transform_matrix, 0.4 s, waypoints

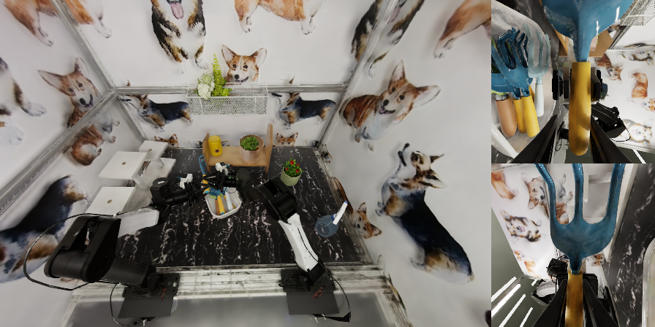R 386 121 161, 1 99 15, -6 15 -99, 21. L 338 112 156, 42 -89 -18, 8 -16 98, 39. Camera -50 -55 790, 65 -2 -76, -3 -100 0
right matrix: 0.998 -0.063 0.006 0.386 0.004 0.149 0.989 0.121 -0.063 -0.987 0.149 0.161; gripper: 0.021
left matrix: 0.905 0.080 0.417 0.338 0.425 -0.164 -0.890 0.112 -0.003 0.983 -0.182 0.156; gripper: 0.039

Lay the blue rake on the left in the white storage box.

right matrix: 0.998 -0.063 0.006 0.386 0.004 0.149 0.989 0.122 -0.063 -0.987 0.149 0.161; gripper: 0.000
left matrix: 0.901 0.064 0.429 0.343 0.433 -0.166 -0.886 0.107 0.015 0.984 -0.177 0.162; gripper: 0.000
